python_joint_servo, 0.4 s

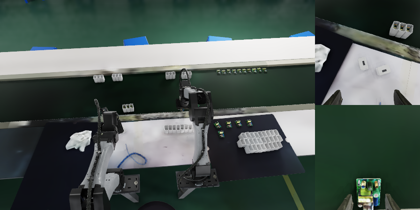R joints 0 135 92 -36 0 2, 472 -201 2, 19 -1 -98, -3 -100 0, 42. L joints -2 55 34 -30 -14 -16, 269 232 178, 62 22 -75, 33 -94 -1, 66. Camera -157 8 984, 56 -3 -83, -7 -100 -1
right.servo_j([0.001, 2.355, 1.604, -0.634, 0.007, 0.029])
right.gripper.move(0.042)
left.servo_j([-0.031, 0.962, 0.601, -0.529, -0.244, -0.281])
left.gripper.move(0.066)

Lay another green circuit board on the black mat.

right.servo_j([0.001, 2.341, 1.599, -0.632, 0.007, 0.025])
right.gripper.move(0.000)
left.gripper.move(0.067)
